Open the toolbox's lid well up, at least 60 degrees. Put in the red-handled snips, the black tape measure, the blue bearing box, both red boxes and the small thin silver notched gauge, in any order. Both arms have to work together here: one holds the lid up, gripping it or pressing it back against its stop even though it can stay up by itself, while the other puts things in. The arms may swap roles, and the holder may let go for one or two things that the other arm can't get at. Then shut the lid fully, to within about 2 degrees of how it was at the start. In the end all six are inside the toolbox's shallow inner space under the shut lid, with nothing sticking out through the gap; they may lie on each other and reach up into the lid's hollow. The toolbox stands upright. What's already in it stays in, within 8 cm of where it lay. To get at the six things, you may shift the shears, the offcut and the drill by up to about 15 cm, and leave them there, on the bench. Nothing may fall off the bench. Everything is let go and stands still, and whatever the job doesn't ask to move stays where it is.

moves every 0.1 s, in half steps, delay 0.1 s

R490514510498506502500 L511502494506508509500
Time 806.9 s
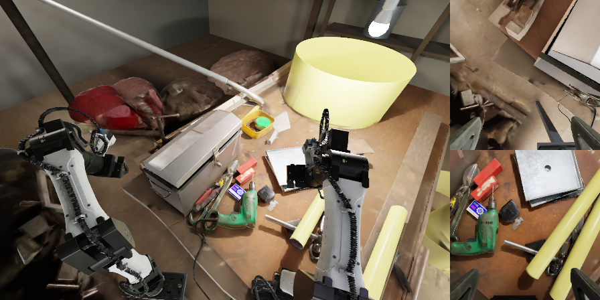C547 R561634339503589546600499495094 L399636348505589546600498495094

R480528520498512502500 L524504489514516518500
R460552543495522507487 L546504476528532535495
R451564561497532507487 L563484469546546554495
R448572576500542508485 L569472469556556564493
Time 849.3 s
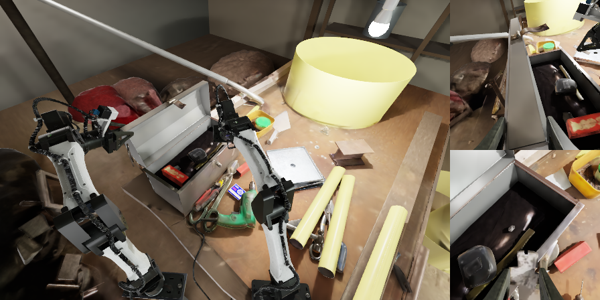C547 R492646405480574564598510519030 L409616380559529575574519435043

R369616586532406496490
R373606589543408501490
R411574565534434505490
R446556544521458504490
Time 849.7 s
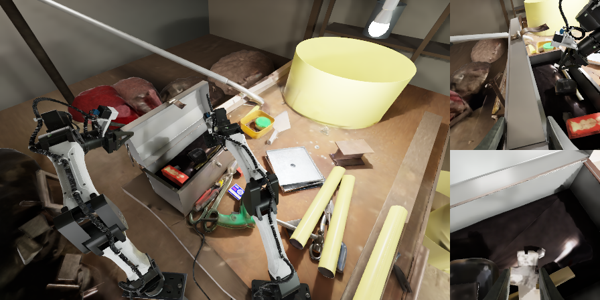C547 R476662414458571556581503558030 L409616380559529575574519435043

R471544526513478503490
R484534524509488506490
R489530525509492506490
R490520522507494507490
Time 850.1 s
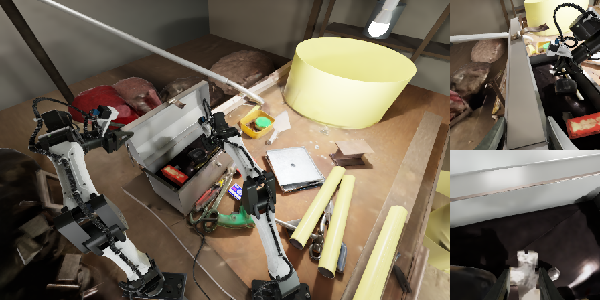C547 R472668415452571552574500568030 L409616380559529575574519435043

R491504524512496508490
R493502526510498508490
R493502524510498508514
R495502524510498508514
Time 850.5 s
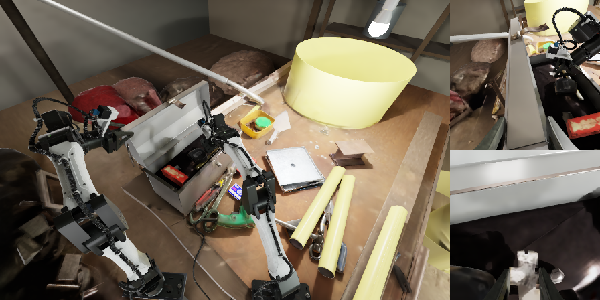C547 R471670415451570552573500569031 L409616380559529575574519435043

R494504522508498509511
R497502517507500505500
R497498513507500505500
R496500509
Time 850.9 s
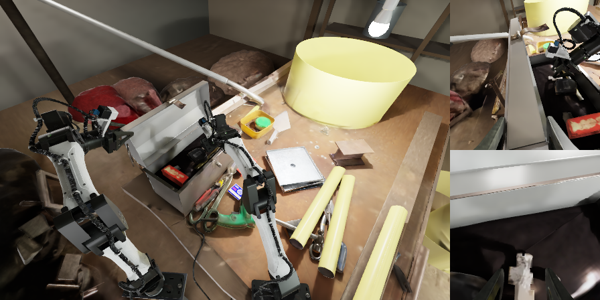C547 R471670417449567553572500569043 L409616380559529575574519435043

R496502503
R498496500
hold
hold
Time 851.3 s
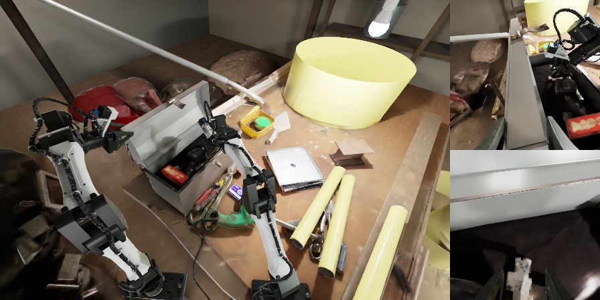C547 R471670418448566554572500569043 L409616380559529575574519435043

hold
hold
hold
hold
